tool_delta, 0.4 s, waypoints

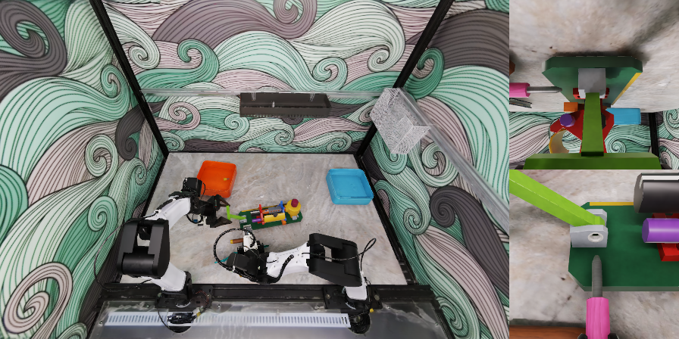R -22 852 339, -16 51 84, 98 0 19, 13. L -106 786 423, 76 63 14, -18 0 98, 77. Camera 887, 0 76 65, 100 -1 0

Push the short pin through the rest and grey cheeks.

R505500509500500500487 L500500500500499500459
